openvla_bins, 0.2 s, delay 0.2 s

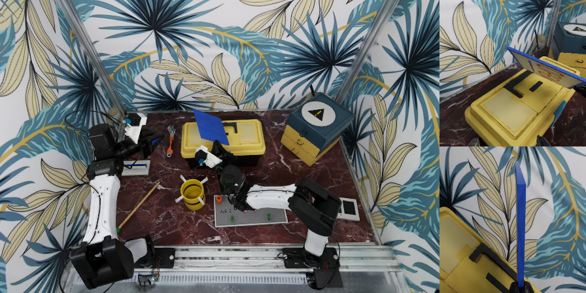R -12 -11 872, -23 -84 49, 69 -49 -53, 4. L -214 -44 809, 71 -44 56, 70 55 -46, 39. Camera 974, -2 -56 -83

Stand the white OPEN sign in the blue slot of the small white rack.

140 122 123 123 83 147 0 128 128 128 127 128 127 108
